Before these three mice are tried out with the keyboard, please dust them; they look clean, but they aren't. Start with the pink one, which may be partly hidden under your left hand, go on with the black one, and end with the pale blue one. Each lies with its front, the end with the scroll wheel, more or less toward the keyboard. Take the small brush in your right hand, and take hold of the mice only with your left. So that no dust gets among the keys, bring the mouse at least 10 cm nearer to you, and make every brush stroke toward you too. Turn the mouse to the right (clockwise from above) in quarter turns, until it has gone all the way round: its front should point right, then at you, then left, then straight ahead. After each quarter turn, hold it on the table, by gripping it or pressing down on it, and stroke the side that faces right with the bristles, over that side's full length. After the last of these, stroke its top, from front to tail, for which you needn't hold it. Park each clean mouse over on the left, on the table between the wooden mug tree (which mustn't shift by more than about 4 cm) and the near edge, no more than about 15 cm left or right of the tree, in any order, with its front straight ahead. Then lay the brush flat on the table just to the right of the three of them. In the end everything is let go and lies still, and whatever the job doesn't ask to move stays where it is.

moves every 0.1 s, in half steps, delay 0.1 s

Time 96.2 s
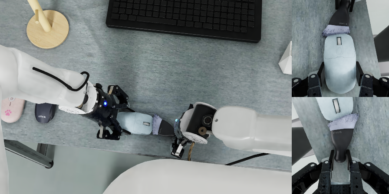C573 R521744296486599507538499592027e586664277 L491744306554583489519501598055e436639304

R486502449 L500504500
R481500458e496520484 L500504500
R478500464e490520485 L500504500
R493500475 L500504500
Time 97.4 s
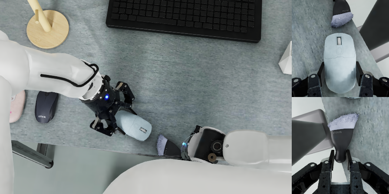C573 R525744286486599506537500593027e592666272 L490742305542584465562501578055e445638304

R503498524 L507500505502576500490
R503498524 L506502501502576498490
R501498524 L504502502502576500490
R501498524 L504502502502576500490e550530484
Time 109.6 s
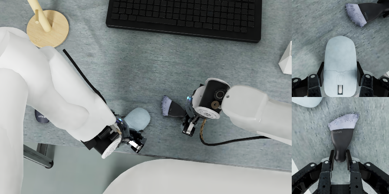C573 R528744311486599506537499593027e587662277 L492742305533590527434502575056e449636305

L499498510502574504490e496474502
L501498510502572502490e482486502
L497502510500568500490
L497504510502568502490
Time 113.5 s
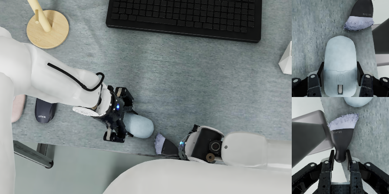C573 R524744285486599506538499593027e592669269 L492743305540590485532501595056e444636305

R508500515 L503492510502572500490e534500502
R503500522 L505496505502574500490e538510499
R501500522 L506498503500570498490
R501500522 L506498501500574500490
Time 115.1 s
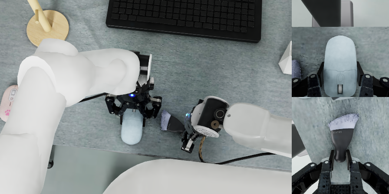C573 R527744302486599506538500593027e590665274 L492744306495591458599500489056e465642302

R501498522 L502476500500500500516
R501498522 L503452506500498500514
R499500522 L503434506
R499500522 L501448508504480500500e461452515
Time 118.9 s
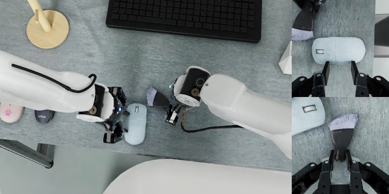C573 R518744318486599506537499593027e575664280 L487739306527596502511495599043e429638302

L500506498
L500504498
L500502498
hold
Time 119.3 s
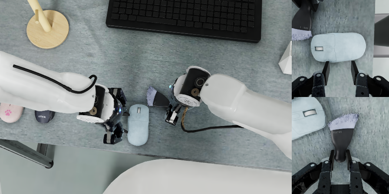C573 R518744318486599506537499593027e575664280 L487740305526596501511496599043e429639302

hold
L500484502
L500470502
L499462506
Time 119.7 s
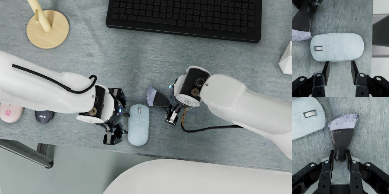C573 R518744318486599506537499593027e575664280 L488737305527596501511496599043e429637302

L501460506
L510476503
L518492500
L518510496
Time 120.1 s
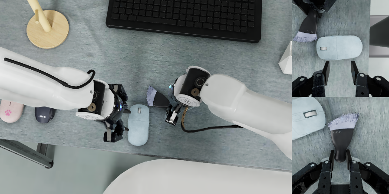C573 R518744318486599506537499593027e575664280 L489732305527596502511495599043e429635303

L514518496
L508524497
L504524500
L500518500
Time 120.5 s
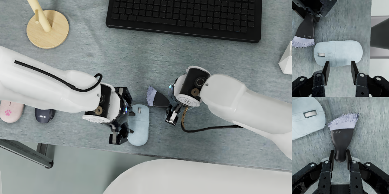C573 R518744318486599506537499593027e575664280 L491737304527596502511495599043e431637303

L500510500
L500506500
L500504500
L500504500
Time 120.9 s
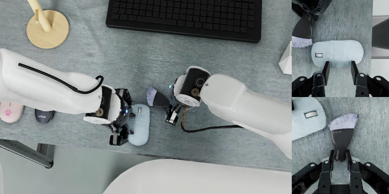C573 R518744318486599506537499593027e575664280 L491738304527596502511495599043e432639303

L500506500
L498508500
L498508500
L496508498
L496508498
L496508498
L496508498
L494508499
L494508497
L494508497
L494508499
L494508499
L494508497
L494508497
L494508497
L494508497
R508500497 L494508497
R516500496 L494508497
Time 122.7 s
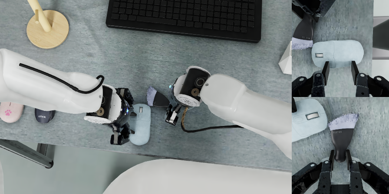C573 R518744318486599506537499593027e576664280 L492738305527596502511495599044e432639303

R520500498 L494508497
R520500498 L494508499
R503502492 L494508497
R486502488 L494508497
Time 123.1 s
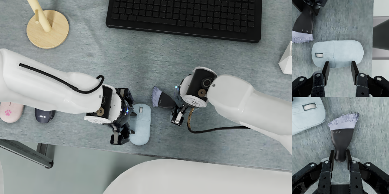C573 R521743318486599507538499593027e578664280 L492738305527596502511495599044e432639303

R478502484 L494508497
R476500485 L494508497
R489500473 L494508497
R499500460 L494508497
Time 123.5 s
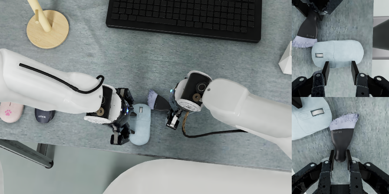C573 R518743315486599507538498592027e578665278 L492738305527596502511495599044e432639303

R506504445 L494508497
R503504437 L494508499
R498502436 L494508499
R497502438 L494508497
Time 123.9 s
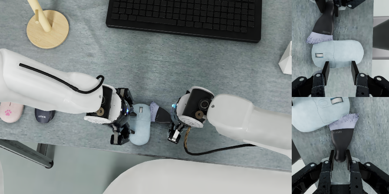C573 R519743305486599507538499592027e582667276 L492738305527596502511495599044e432639303

R495502438 L494508497
R495502438 L494508497
R492502436e511524471 L494508499
R492500436e508524469 L494508497
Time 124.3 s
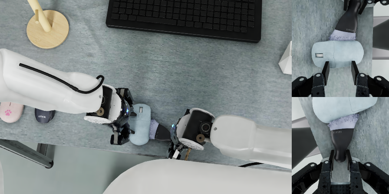C573 R519744294486599507538498593027e586670271 L492738305527596502511495599044e432639303

R487500443 L494508497
R484502452 L494508497
R481502462 L494508497
R476500469 L494508499
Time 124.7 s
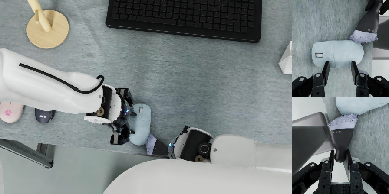C573 R516744283486599507538499593027e587673267 L492738305527596502511495599044e432639303

R499498476 L494508497
R520498480 L494508497
R541502487 L494508497
R547502492 L494508497
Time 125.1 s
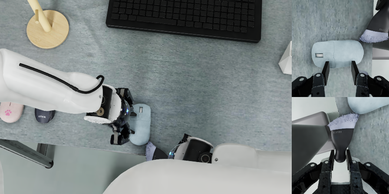C573 R518743279485599506537499593027e588674265 L492738305527596502511495599044e432639303

R534494514498500496490 L494508497
R518486534 L494508497
R508472570499502494490 L494508497
R510464585499500492490 L494508497
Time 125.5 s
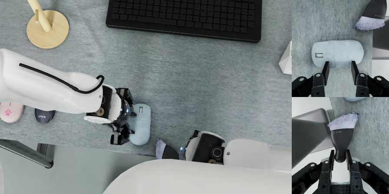C573 R524741285488599503538501593027e592670267 L492738305527596502511495599044e432639303

R507458596501500494490e483472540 L494508497
R509460596499500492490e478472539 L494508497
R495470593499502492490 L494508497
R483474597499502492490 L494508497
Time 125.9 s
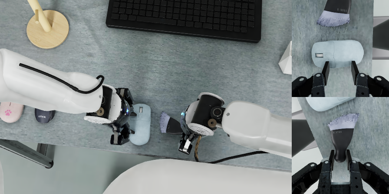C573 R526735303494600502538500593027e586665275 L492738305527596502511495599044e432639303

R457484578 L494508497
R439490566502500496490 L494508499
R444500533 L494508497
R457504515 L494508497
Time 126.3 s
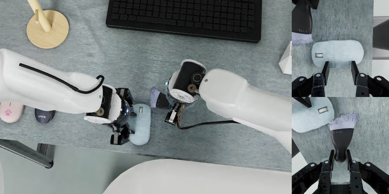C573 R518733315497600501538500592027e575662282 L492738305527596502511495599044e432639303

R478514501 L494508497
R491520493 L494508497
R499524488 L494508497
R499524488 L494508497
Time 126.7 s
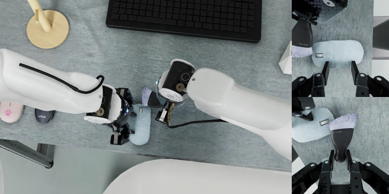C573 R514736315497600502538499593027e570663282 L492738305527596502511495599044e432639303

R495508474498500498490 L494508497
R495492460498500496490 L494508497
R496486448497498494490 L494508497
R495486442497498494490 L494508497
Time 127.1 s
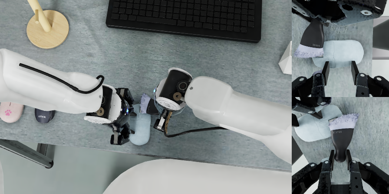C573 R513736309499600501538499592027e571665281 L492738305527596502511495599044e432639303

R494490436497498494490 L494508497
R496496436495498495490e506496501 L494508497
R496500434495498495490e502494504 L494508497
R497496440497498494490 L494508497
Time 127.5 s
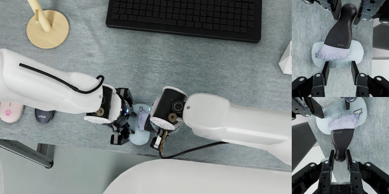C573 R512734298502600499538500592027e572665280 L492738305527596502511495599044e432639303

R496500446497498494490 L494508497
R496506452497500494490 L494508497
R494516450497500494490e486498504 L494508497
R494522450497498494490e482498504 L494508499
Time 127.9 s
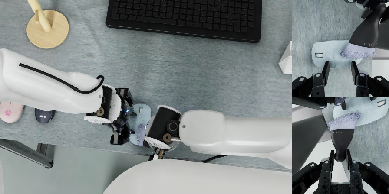C573 R511735286506600497539500592027e572666279 L492738305527596502511495599044e432639303

R500508466 L494508497
R501494472 L494508497
R520492480 L494496499
R537498488e531480510 L494486497
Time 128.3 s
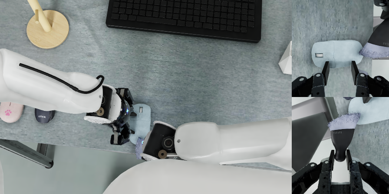C573 R512735280507600497537500593027e572665280 L492738304527596502511495599043e431638303

R556502493e546472511 L496466498498492502500
R565498502 L500448504498484500500
R571504518503502506490 L505462505494462497530
R571508536505500511490 L506484503488442497530
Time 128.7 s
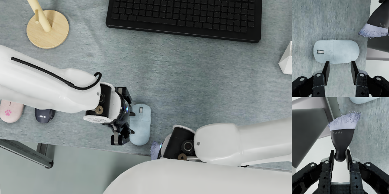C573 R523736280505600498537500593027e583661279 L492731304527596503496498600052e429637302

R574514564508502519490 L505498493483432494520
R572518584511502525490 L509500493483430492500e465550478
R563518589511504523490 L507500493485428490500e462558472
R544516583511504521490 L507502489484426488500
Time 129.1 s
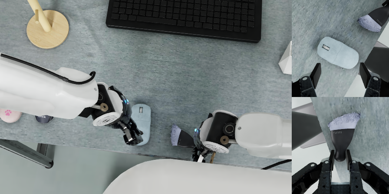C573 R535739292490599503536501593027e597657276 L494730304529595506453509588072e424643299

R523510556508502513490 L507502489486426484500
R514506531505502505490 L507502491490428483500
R502500514 L507504491492428483500
R503500506 L509504489492428483500
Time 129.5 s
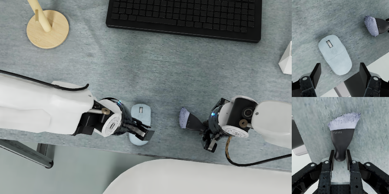C573 R539741302481598508537500593027e601656274 L496730304535592519414523545072e419657291

L507504487492434483500
L508504485496440482500
L507504489497464490500
L500500500500480496500
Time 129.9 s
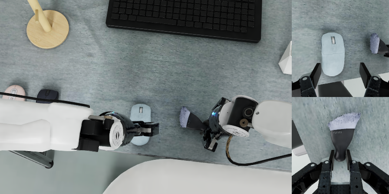C573 R539741302481598508537500593027e601656274 L497730302535589529406534509072e417667285

L500496504502492498500
Le503492506
Le503492508
L500498504
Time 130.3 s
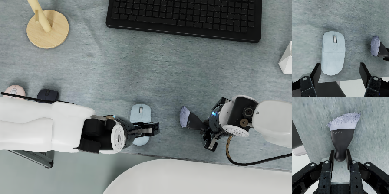C573 R539741302481598508538499593027e601656274 L497730302534589531406535503072e418666286

hold
hold
hold
hold
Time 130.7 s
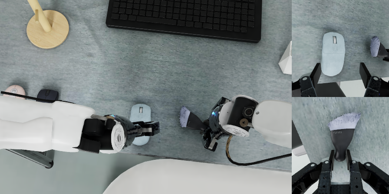C573 R539741302481598508538499593027e601656274 L497730302534589531406535503072e420664288

L500500500503500506500
L500500500504500514500
L500500504512500531500e583434573
L499498512520502546500
L505512526519506542500e626444558
